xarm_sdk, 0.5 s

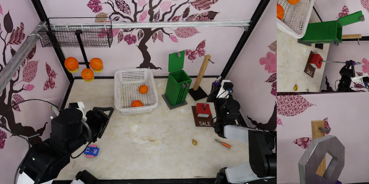R 424 -331 264, 98 -8 16, -8 -100 0, 24. L 180 187 368, 77 -49 -41, 23 -40 89, 59. Camera -139 77 873, 65 -1 -76, -2 -100 -1
right.set_servo_cartesian([423.6, -331.3, 263.9, -1.4, -80.9, 176.7])
right.set_gripper_position(215)
left.set_servo_cartesian([180.3, 186.7, 367.9, 115.0, -11.3, 52.4])
left.set_gripper_position(536)

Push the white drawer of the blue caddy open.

right.set_servo_cartesian([417.5, -341.7, 266.8, -0.6, -80.6, 148.0])
right.set_gripper_position(0)
left.set_servo_cartesian([180.4, 186.8, 367.9, 114.9, -11.3, 52.5])
left.set_gripper_position(543)
